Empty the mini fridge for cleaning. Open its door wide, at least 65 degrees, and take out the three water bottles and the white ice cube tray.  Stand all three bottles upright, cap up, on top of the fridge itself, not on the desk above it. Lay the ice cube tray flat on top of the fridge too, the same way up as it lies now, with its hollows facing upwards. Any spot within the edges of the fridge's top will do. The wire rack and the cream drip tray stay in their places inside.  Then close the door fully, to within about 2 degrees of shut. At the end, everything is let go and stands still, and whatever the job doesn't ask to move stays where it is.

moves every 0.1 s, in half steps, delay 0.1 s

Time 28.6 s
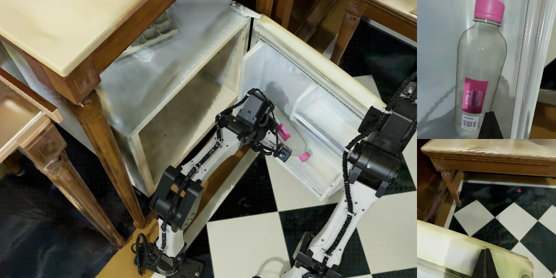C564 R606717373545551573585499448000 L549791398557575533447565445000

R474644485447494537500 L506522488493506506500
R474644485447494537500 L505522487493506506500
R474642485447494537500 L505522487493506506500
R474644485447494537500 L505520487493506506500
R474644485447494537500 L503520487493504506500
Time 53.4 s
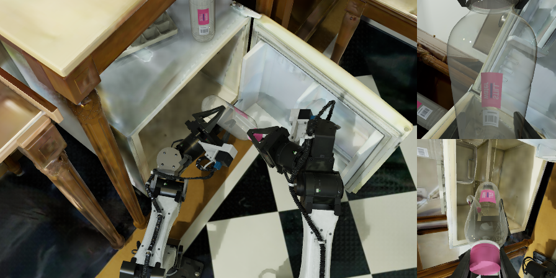C564 R525726363434541563539590483029 L512736382572471562548586484054

L503498495
R498500498500498500540 L503498497
R498500498500498500540 L502498498
R500502498500500500540 L501494496
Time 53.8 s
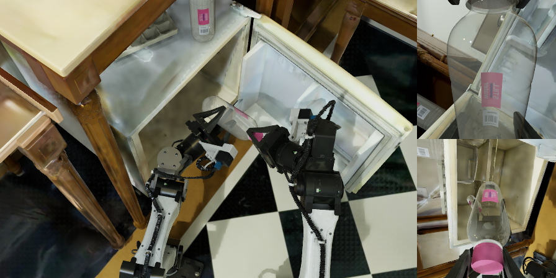C564 R524724364432537563538591487066 L514739383574475562546586479054

R505516495491504498514 L492478494512498497490
R505518495491506496508 L492474494512496497490
R507520496489506496500 L492472494514496497490
R509520496489506496500 L490474494514496497490
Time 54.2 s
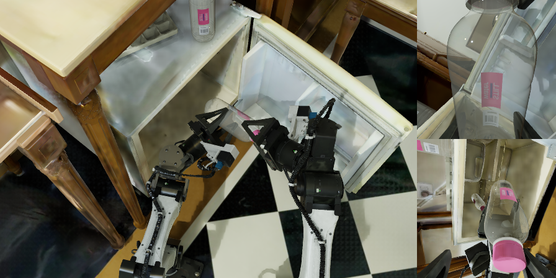C564 R524724364431536563538592489079 L514739383575476562546586478054

R509520496489506496500 L490474494512496497490
R508518498491506496500 L492474494512498497490
R506514499493506495500 L494478493510498498490
R504508501495504497500 L495480495508498498490
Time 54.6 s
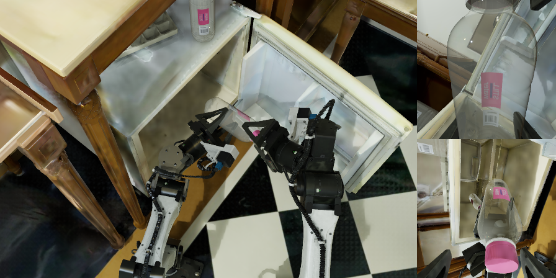C564 R525726363433539563539591485079 L514738382575474561546587481054

R502504500 L497486495505498497490
L497490497
L496492499
R498496500 L498496500
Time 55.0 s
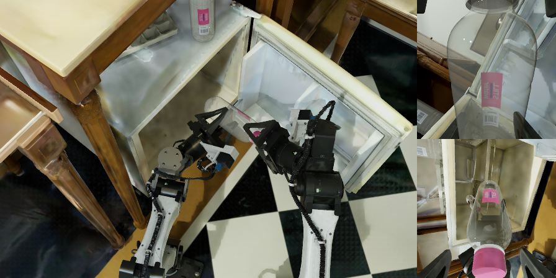C564 R525727363434541563540590482079 L514736381575471560547587483054

R506490492
R515486484 L497502505
R530478471 L498502502
R542476460
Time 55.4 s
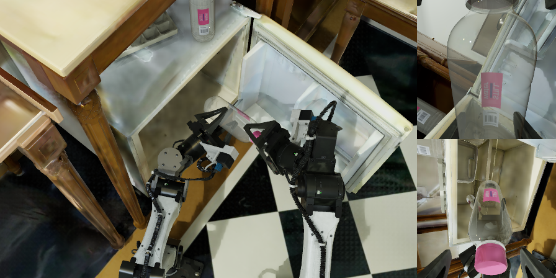C564 R527724361435541564541590484079 L514736381574471561547587484054

R536480459497496505500 L501492504490500494490
R523490464495492505500 L502480508483500488490
R506508480492490508500 L505456513467498473490
R499514494490490509500 L504436518452498462490
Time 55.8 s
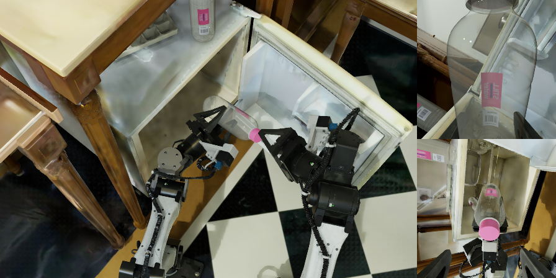C564 R534719355437540567542590486079 L513734383571471564552584481054

R496514501490490509500 L504420518437500449490
R497512507492492508500 L499418521427498441490
R487518513497486505469 L490420527417496435490
R474526520502480502469 L487424534411496432490
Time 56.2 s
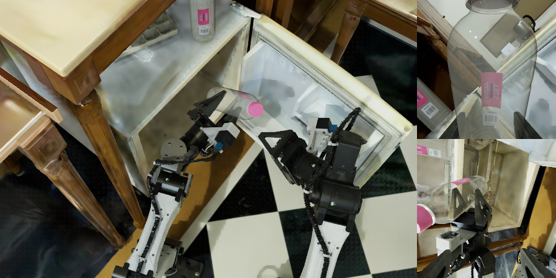C564 R533720354435541564542590486065 L514716383563469571571560463054

R446546535513466493483 L476418547412490430490
R423560548526454486500 L470416556412486428490
R399566560548444479500 L452420570426474435490
R390564568566442475500 L438424578438466444490
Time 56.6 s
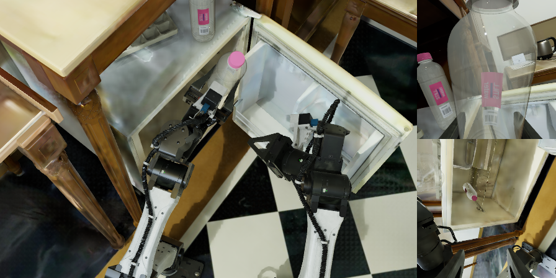C564 R522732359425543550548588497049 L508692387546473585589516457054

R385560573584446473500 L417448595455452463490
R386554577596450472500 L402470609465442479490
R387554581603460475500 L393518625469438497490
R388554585608466478500 L395552633471440507490
